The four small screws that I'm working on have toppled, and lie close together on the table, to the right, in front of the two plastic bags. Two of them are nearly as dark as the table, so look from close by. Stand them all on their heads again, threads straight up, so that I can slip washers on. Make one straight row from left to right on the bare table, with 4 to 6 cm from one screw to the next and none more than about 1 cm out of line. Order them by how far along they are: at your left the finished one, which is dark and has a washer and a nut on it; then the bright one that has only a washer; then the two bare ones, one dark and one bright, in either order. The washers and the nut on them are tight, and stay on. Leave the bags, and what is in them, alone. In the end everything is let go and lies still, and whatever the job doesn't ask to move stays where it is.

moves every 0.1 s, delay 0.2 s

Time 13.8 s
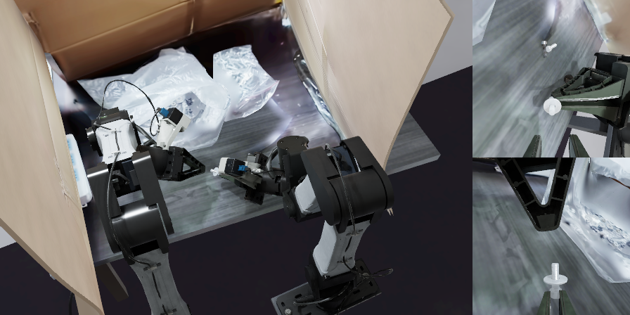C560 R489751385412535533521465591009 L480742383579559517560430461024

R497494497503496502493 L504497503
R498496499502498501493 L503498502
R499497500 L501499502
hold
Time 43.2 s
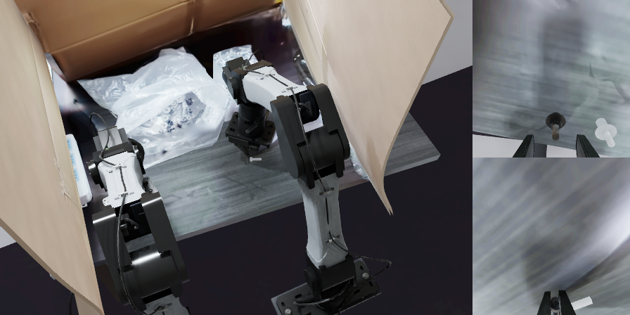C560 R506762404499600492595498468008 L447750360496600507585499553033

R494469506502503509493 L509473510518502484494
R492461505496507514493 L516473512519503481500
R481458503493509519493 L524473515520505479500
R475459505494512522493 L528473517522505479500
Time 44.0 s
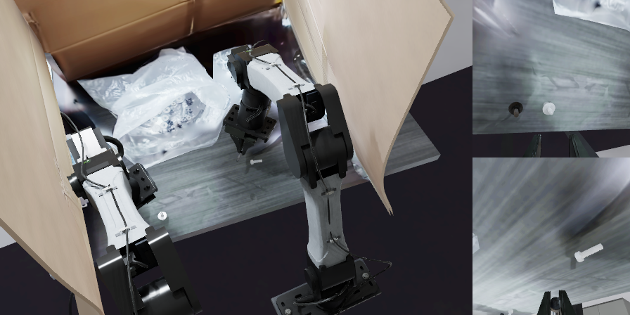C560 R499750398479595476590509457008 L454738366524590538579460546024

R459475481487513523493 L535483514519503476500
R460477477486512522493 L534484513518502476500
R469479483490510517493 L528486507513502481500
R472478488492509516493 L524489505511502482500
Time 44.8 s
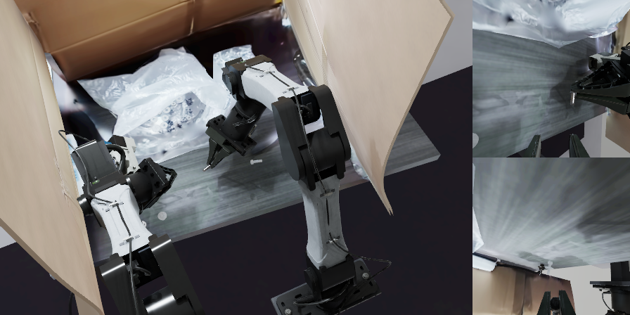C560 R482747387447575461575519436008 L466734375550563560562426526024

R484482495497505512493 L511498500503501492500
R486482496497505511493 L510501500502501494500
R486482497498505511493 L510502500501501495500
R486483497498505511493 L510502500501502495500
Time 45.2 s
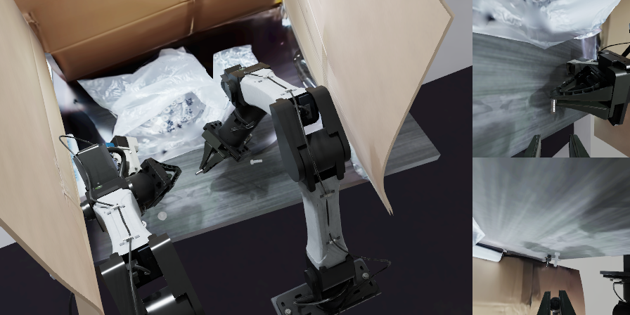C560 R478747384439568458570520431008 L467733376552557563557422523024

R486483496497505511493 L511502500500502496500
R489482497498504509493 L510503499500502496500
R492482499500503507493 L508503498500502496500
R494482501502502506493 L507503498500502496500
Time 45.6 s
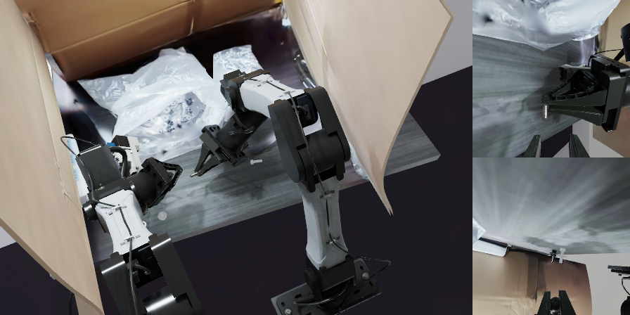C560 R476747382435563458566520428008 L468733377553556563557421523024

R494482502503501506493 L507503498500502496500
R494483503503501506493 L507502498500502496500
R495483503503501506493 L506502498500502497500
R496486502503501504493 L504500499
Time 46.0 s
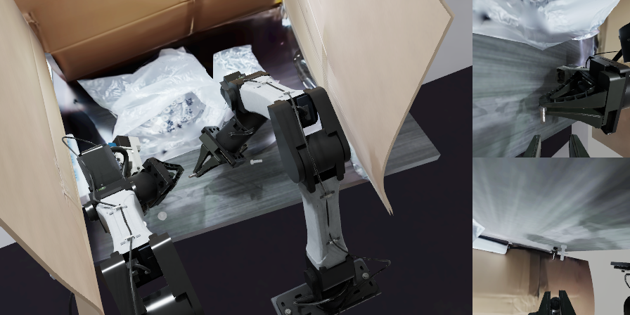C560 R475746382433561458565521427008 L469734377554556563556420523024

R497491501502500503493 L502500499
R499497501
hold
hold
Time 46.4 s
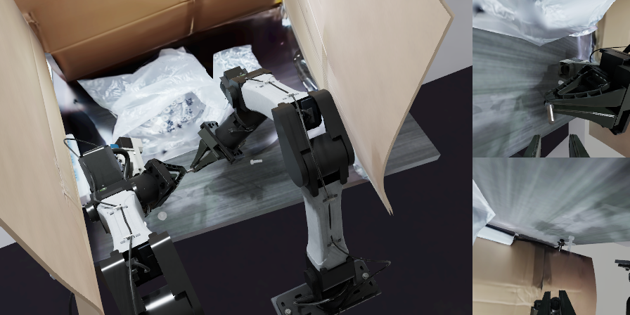C560 R475742383431560460564525427008 L470734376556555562554419522024

hold
hold
hold
hold
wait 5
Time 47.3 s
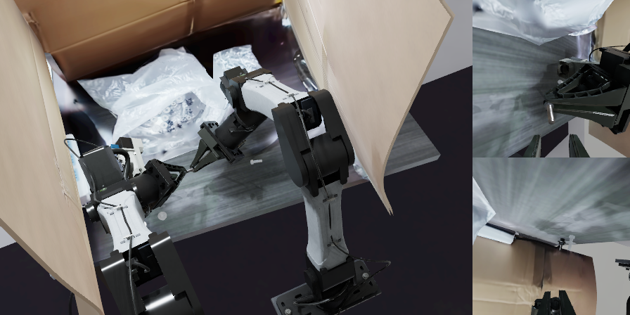C560 R474742383431560460564525427008 L470734376556555562555419522024

hold
L501503504498498503500
L503506506497497505500
L502507505496497504500
L501508504495496504500
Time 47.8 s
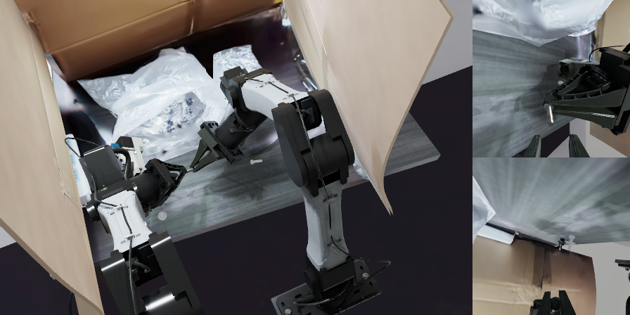C560 R474742383431560460564525427008 L471734377555555562557420521024

L500508505495495504500
L502508506494495505500
L501508504494494504500
L500507505494494505500
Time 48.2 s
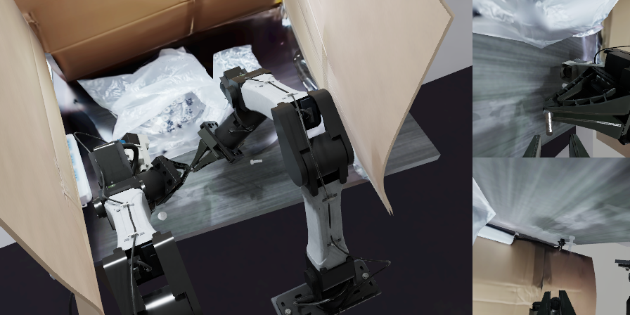C560 R474743383431560460564525427008 L472736379552560561560424523024

L499507505495493505500
L498505504496494504500
L496503502497495502500
L496502501498496501500
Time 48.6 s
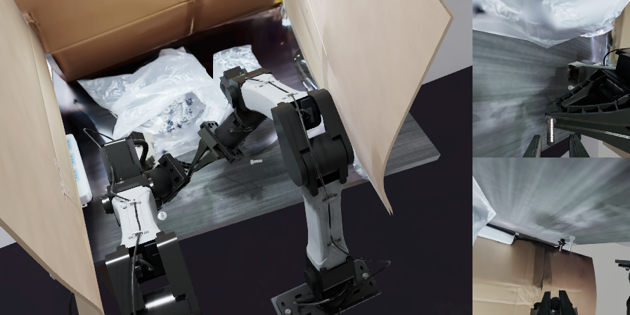C560 R474743383431560460564525427008 L473738380547564561563428528024

L497501501498497500500
L498501501498497500500
L498501501498497500500
hold
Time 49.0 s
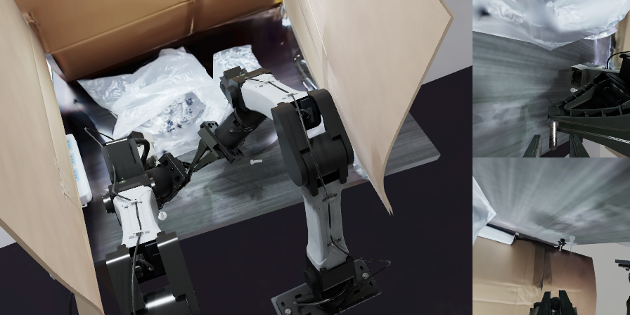C560 R474743383431560460564525427008 L473738380546565561563428530024

hold
hold
hold
hold
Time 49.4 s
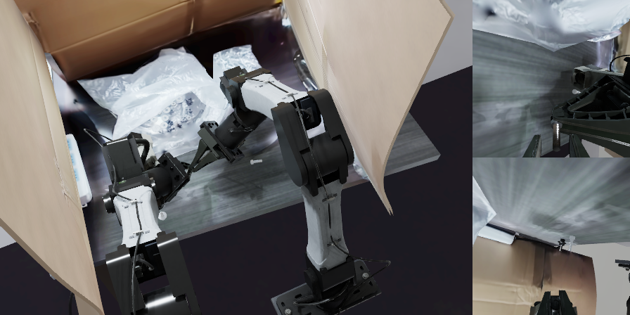C560 R474743383431560460564525427008 L473738380544566561562429532024

L500499500501501500476
L500499500501501500476
L500499500501501500494
hold
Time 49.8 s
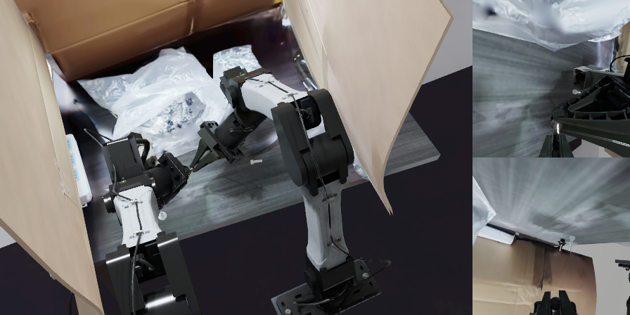C560 R474743383431560460564525427008 L473738380544566561562429532005

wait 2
R500500500500500500529
R500500499500500500529
R500500500500500500519
hold
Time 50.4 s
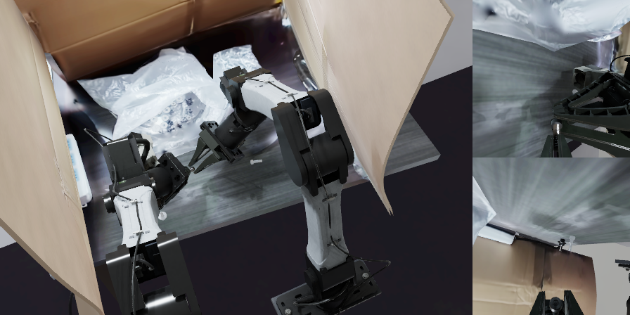C560 R474743383431560460564525427036 L473738380545566561563428531005

hold
hold
R505496503 L497497498
R510493506 L494494495
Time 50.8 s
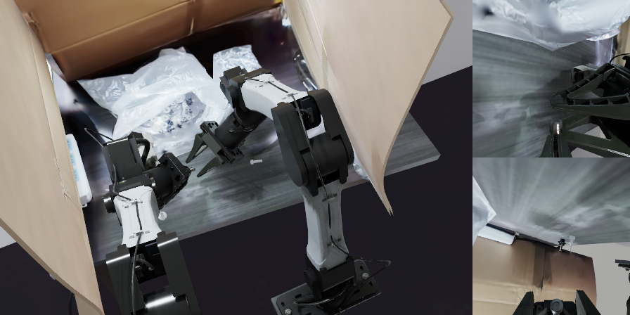C560 R474743383431560460564525427036 L473738380545565561563428531005

R514490508 L491490492
R516489511 L488483491
R513493509509496501491 L491480496502499504496
R509496506516490502491 L494478501502500506496
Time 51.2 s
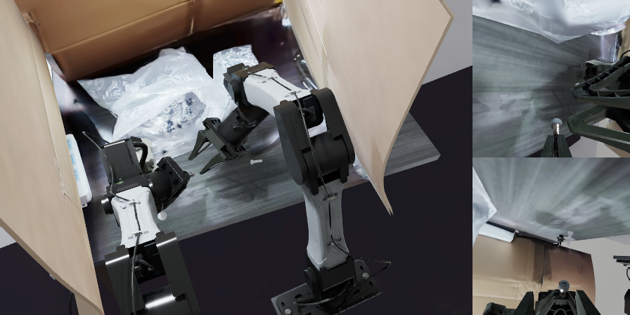C560 R478739385431560459564524427034 L472739376547568557561429535005

R508498504520486501495 L493479504501500508496
R509496505523484501500 L492483504500500509496
R510495506524483501500 L491485503500499510496
R511494505525482501500 L492487502499500510496
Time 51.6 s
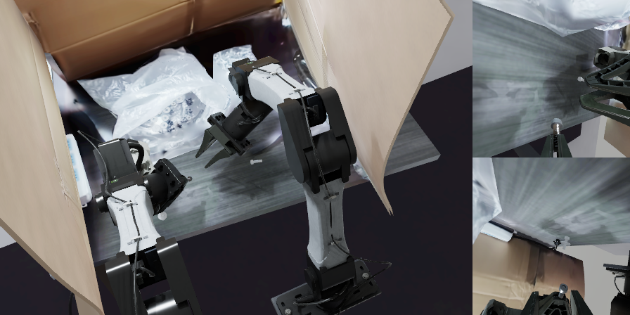C560 R480740387435565461571534438027 L471737374546571554563431537005

R511493506525481502500 L493489502498500510496
R511491507526480501500 L493490503499500511496
R512491508526480501500 L494492503499499511496
R513490507525479501500 L494495502497499510496
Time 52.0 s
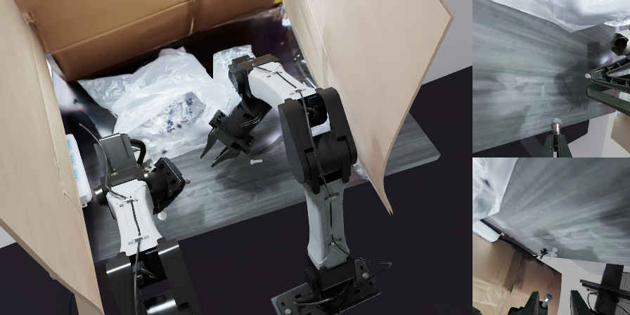C560 R483742389442573465581546463027 L471737373541577549567438540005

R513491508525479500500 L494495503497499510496
R513491509524478500500 L493495504497499510496
R513492509524478499500 L493497504497499510496
R513492509524477499500 L493500503496499510496
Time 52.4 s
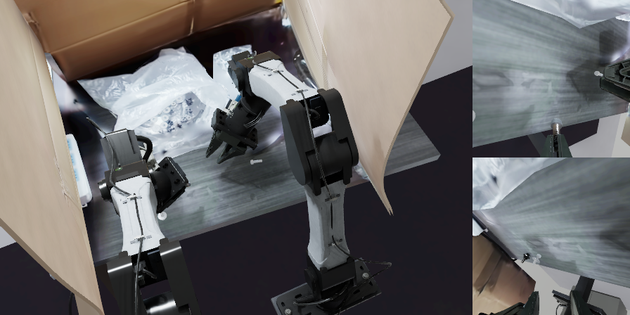C560 R486743391449580469586551490027 L471738372537582544572445543005

R514492509523477499500 L494501503495499510496
R514492509523476499500 L494501504495498509496
R513492510522476498500 L493501505495498509496
R514492510522476498500 L493501504495498509496
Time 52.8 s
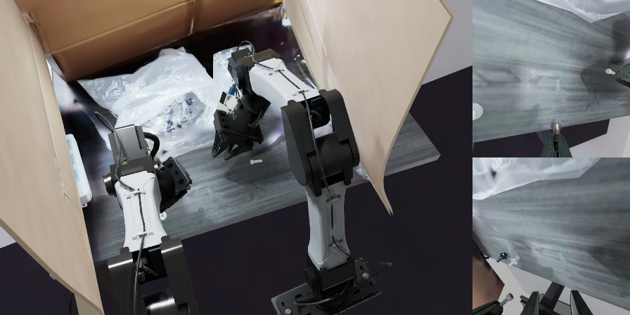C560 R490745392457586473586548518027 L471740371532587538576452545005

R513492511521475497500 L494501504495497509496
R513492511521475497500 L494501504495497509496
R513493511521475497500 L493501505495497509496
R512494511520474497500 L492501505495497509496
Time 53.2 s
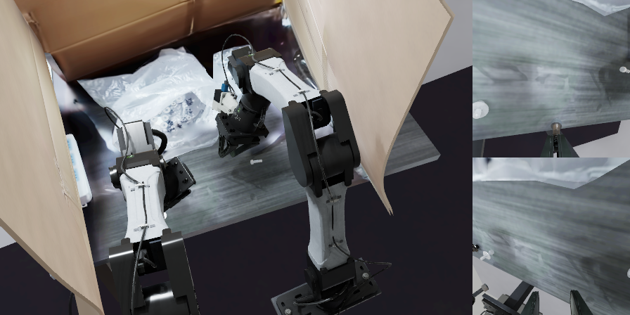C560 R493746395466591478580541545027 L472742370527591532579460546005

R513494509519474496500 L493501505495497509496
R513496508518474495500 L493500505495497509496
R513496507517474494500 L493500505495496509496
R513498504515473494500 L493500505495496509496
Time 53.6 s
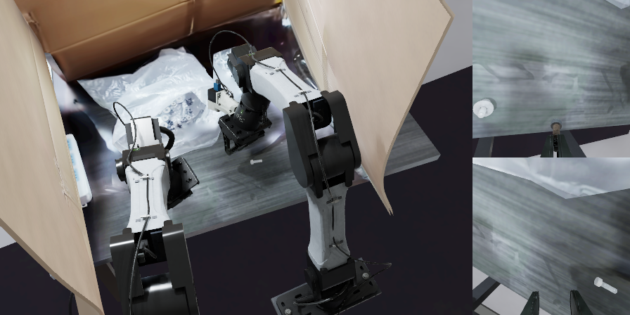C560 R496747398472595485569530566027 L472744370523594526581467548005

R512499502514472493500 L493501505495496510496
R511500501513472493500 L493501505495497510496
R511501499512472492500 L492500505495497510496
R511501499511472492500 L492500505496496509496
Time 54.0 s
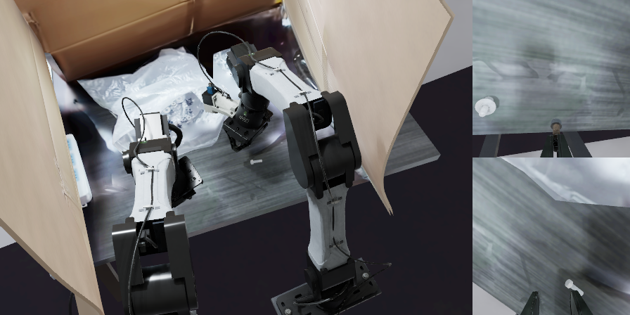C560 R500748401481598492551517584027 L472746370518597519583475549005

R510501498511472491500 L492500506496496509496
R510502498510472491500 L493500505495496510496
R509502496509472490500 L492500506495497510496
R509501497509472490500 L492499506496497510496
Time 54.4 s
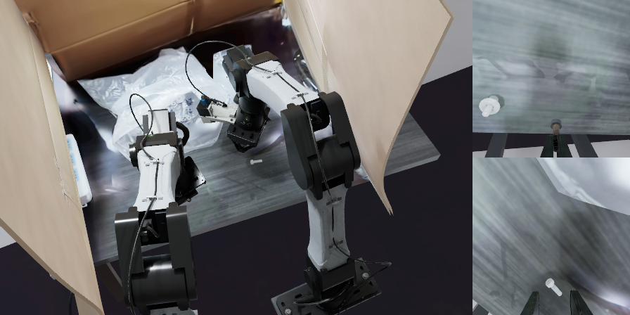C560 R502751402490599497528505596027 L472748369512598512585483551005

R508501496508472490500 L492499506496497510496
R507500495507472490500 L492498506496497510496
R506500495506480493500 L492500506498497508496
R505500494504487496500 L492502506500496507496
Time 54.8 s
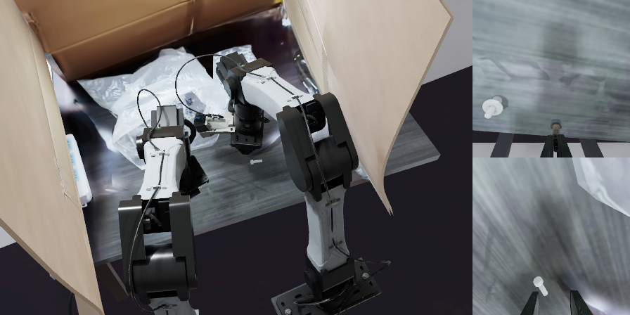C560 R504754403499600502501498600027 L472750370506600506586491551005

R505500494503493497500 L493503505501496505496
R504501494502496498500 L494505504501497505496
R503501493502498499500 L495508502500497504496
R502500493 L495507499499497504496
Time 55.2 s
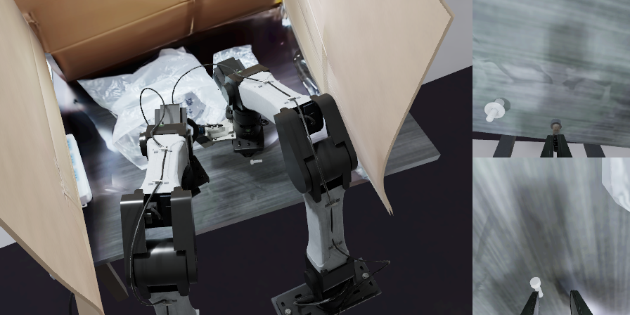C560 R504756403502600504491496600027 L471751371504600506586493551005

R502498493 L495507496498497504496
R501496494 L495505496498497504496
R501496494 L496505496498497504496
R501496494 L496505496498497504496
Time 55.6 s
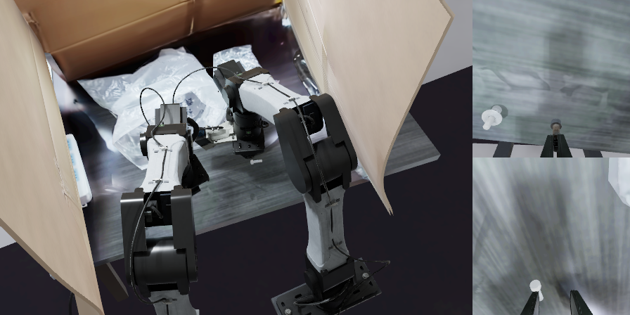C560 R505757402503600504491496600027 L471751371504600507585493551005

R501495496 L496505496498498504496
R500496498 L496504497498498503496
R500498499 L497502498
L498501499
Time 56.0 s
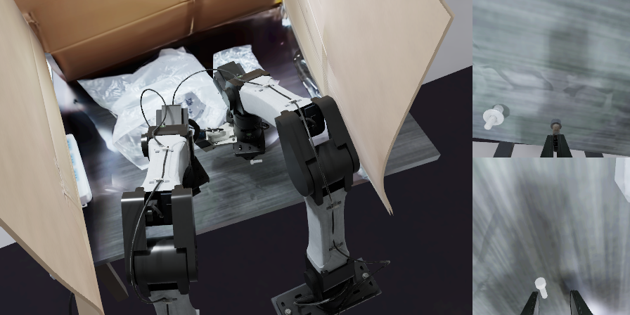C560 R505755401503600506490494599027 L470752371501600506585496553005

hold
hold
hold
hold
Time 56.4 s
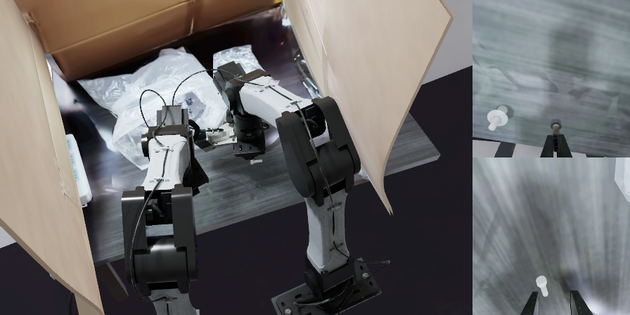C560 R505755401503600506490495599027 L470753371500600506584497554005

R501502497498492499500 L499506498498500500496
R503504494496484498500 L498512496495500501496
R503509493495485497500 L498513496495500501496
R503512494494490497500 L498510497496500501496
R503514494494495497500 L499505498
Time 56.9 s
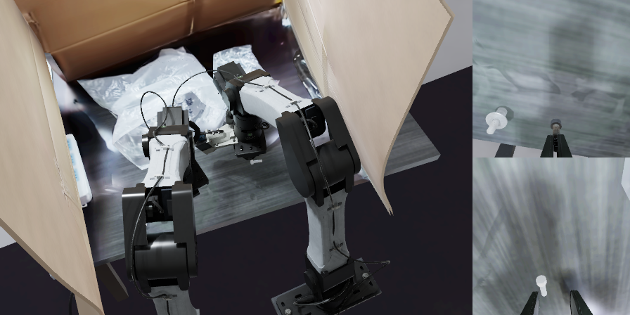C560 R505756401503600505480495598027 L470756370500600501584499554005

R503516493493498497500 L500504499498500500496
R504519493493499497500 L500504499
R504520493493500497500 L500504500
R504517493493500497500 L500503500
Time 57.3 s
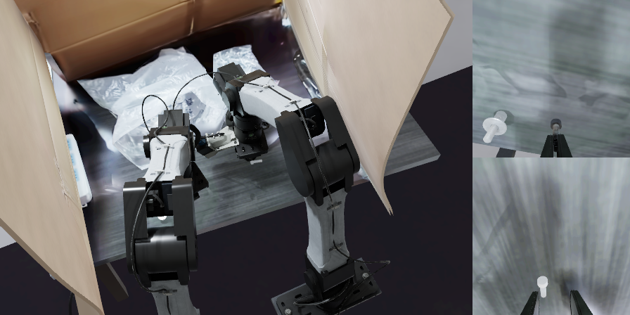C560 R505757400504600504476497597027 L470757369500600499584501554005

R504517493493500497500 L500503500
R504517493493500497500 L500503500
R503515494494500497500 L500503500
R503513494495500497500 L500503500
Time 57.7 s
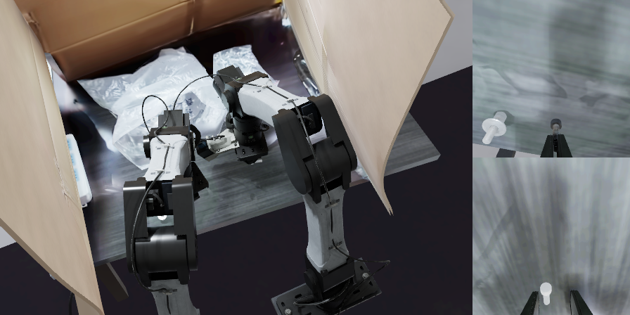C560 R506759399505600502476499597027 L470757369500600499584501554005

R503511495495500498500 L500503500
R503511495495500498500 L500503500
R503511495495500498500 L500503500
R503511495495501498500 L500503500
R502509496496501498500 L500503500
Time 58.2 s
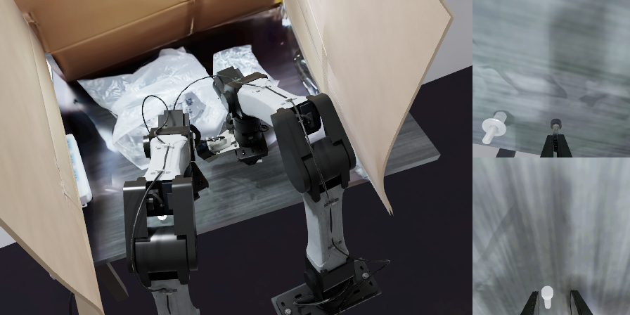C560 R506761399506600500476502597027 L470757369500600499584501554005

R501505499 L500503500
R501503500 L500503500
R500503500 L500503500
R500502500499500500473 L500501500
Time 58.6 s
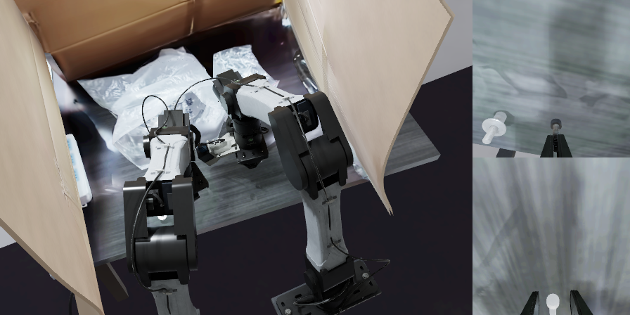C560 R506762398507600498476504597027 L470757369500600499584501554005

R500503500499500500473 L500500500
R501502499499500500492 L500500500499500500532
R501502498499500500493 L500500500499500500532
R501502498499500500493 L500499500499500500520
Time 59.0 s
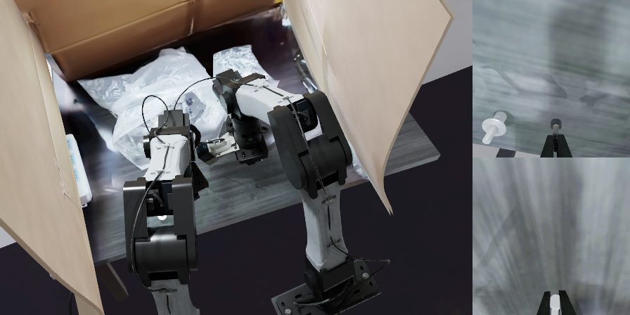C560 R506762399507600498476504597009 L470758369500600499584501554016

R500502498 L500495502
R501502498 L500495502
R501502498 L500495503
R499491502503500502493 L500486506505500500500
R498480505506500504493 L499477509509500501500
R498479505505508506493 L499466511513500501500
R499478505503516509493 L499457513516500501500
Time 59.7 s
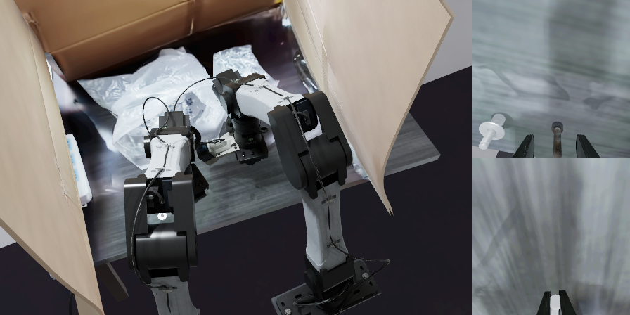C560 R506762399507600498476504597009 L470758369500600498584502554035

R497477505501522512493 L499463510517499500488
R496476507500526514493 L499472507516499498488
R493474508500528515493 L504481503515498497494
R490472510500528515493 L509487500513498495500
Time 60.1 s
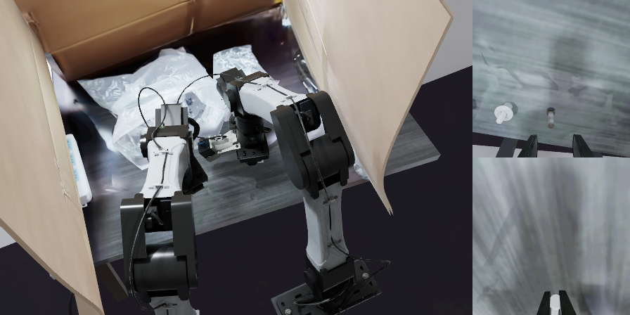C560 R507761397503600493490507599009 L469747372498599514584494553024

R489471510500529515493 L512490499513498494500
R489471511499529514493 L514490500513498494500
R489471510498529514493 L516490500513498494500
R489472511497529514493 L518491501514498493500
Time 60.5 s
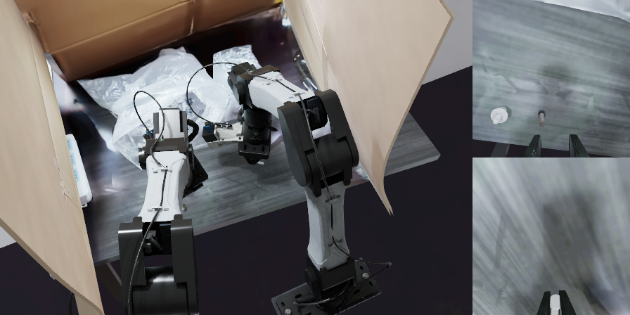C560 R507759397492599488516514598009 L471745373500596528583484554024

R489473509496529513493 L518492501514498493500
R489473509495528512493 L518493500513498493500
R488474508494528512493 L518494500512498493500
R488476508493528512493 L518495500512498493500
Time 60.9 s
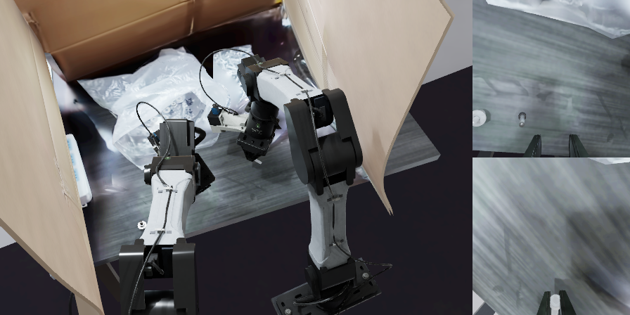C560 R505754397480596483542524587009 L476743375503589545581471552024

R488478507492528511493 L518496500513498494500
R488479506491527511493 L518496500513498494500
R487480505489527510493 L517496500512498494500
R487482505488527510493 L516497500512497494500
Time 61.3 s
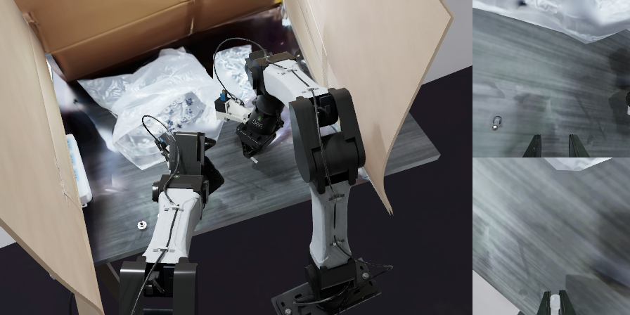C560 R504751397470593480559534573009 L481742377507582556579461548024

R487484505487527510493 L514498501512497495500
R487485504487526509493 L513499501512496495500
R487485503486526509493 L511499501512496496500
R487486503485525509493 L510499501512496496500
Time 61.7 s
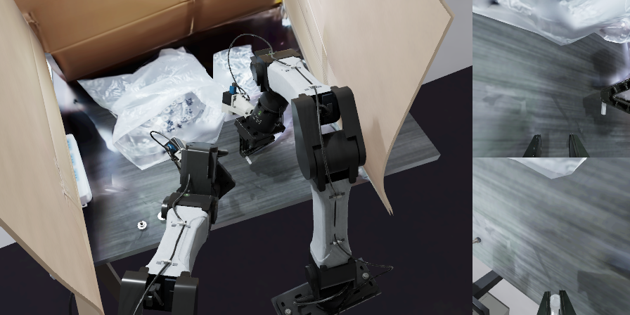C560 R501749396459587474573548548009 L488742379510571569575449542024

R487487504484525508493 L509499501512496496500
R488489504484525507493 L508500502512496496500
R488489505484524507493 L507501502511496496500
R489488504483524507493 L505504502511496497500
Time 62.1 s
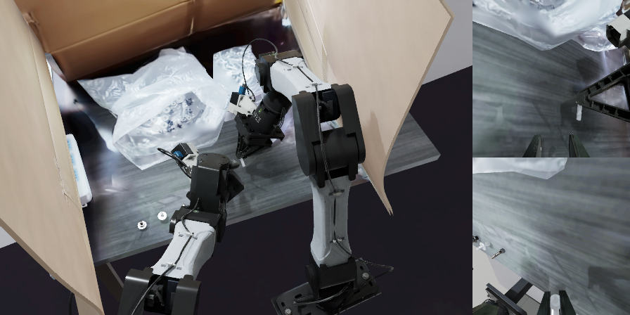C560 R498749394450581469579557521009 L492740381512558580571438534024

R490490504482524506493 L503509502509496497500
R491491504482523506493 L501511501508496497500
R493491504487517505493 L499510499504497499500
R494491503489514504493 L498510500
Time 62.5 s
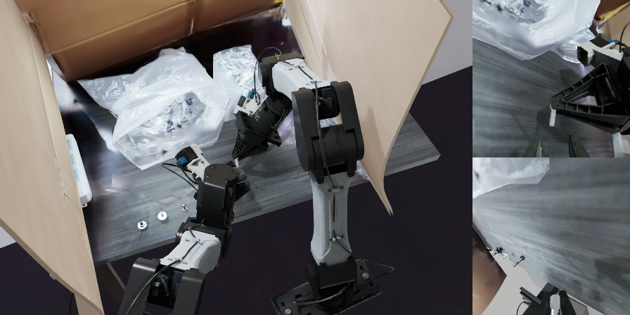C560 R496749394443575466580560497009 L494740384512546588567431527024

R494491503489513504493 L497507502
R495491504489513504493 L497506505
R496492505491512504493 L497503505
R497491507495509504493 L499500504
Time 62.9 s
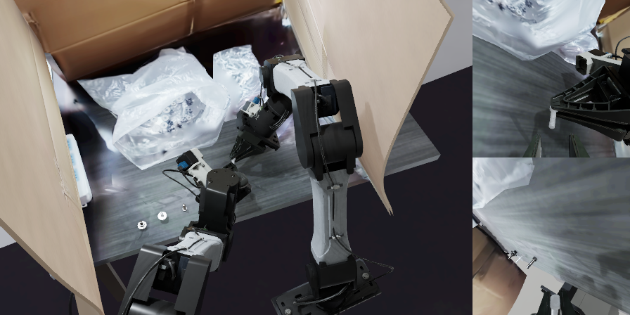C560 R495750393438569463578558478009 L494743384510547588567432529024

R497490507498507504493 L499496504
R498490506500505504493 L499494504
R498490506501504503493 L499494504
R499491506501504503493 L499494504
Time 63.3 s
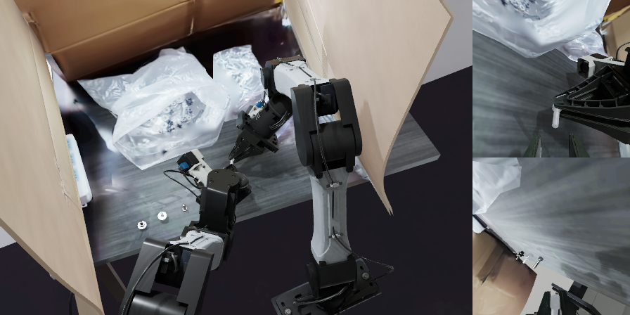C560 R495750393436568463577558473009 L494744384510548587567432529024

R499491506501503503493 L499495504
R499491506502503503493 L499496503
R499493505502502502493 L500496503
R499493504 L501497502
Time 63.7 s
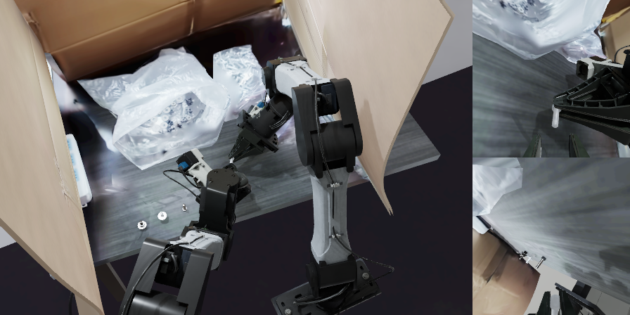C560 R495749394435566463576558470009 L494744385510547588567431529024

R499494503503500501493 L501497502
R499495503503500501493 L500498502
R500495503503500501493 L500498501
R500495502
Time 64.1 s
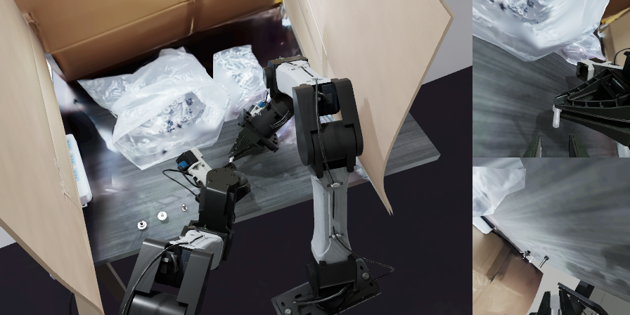C560 R494748394434565464575559469009 L494743385510546588567432528024

R500496502
R500498501
hold
hold
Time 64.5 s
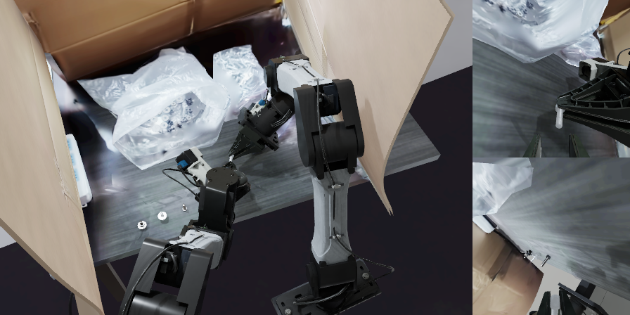C560 R494747394433566465574560470009 L494743385510546588567432528024

hold
L502501503502501499500
L503501507503501500500
L502506507503501500500
L501508507502500500500
L500508506502500500500
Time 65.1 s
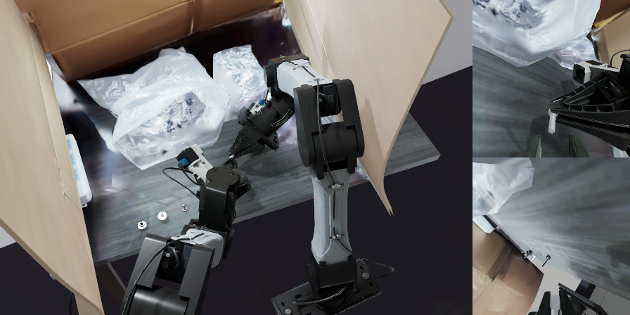C560 R494747394433566465574560470009 L495742387511542590567430525024

L500508505501499501500
L499507505502499501500
L500506505503499500500
L500506503
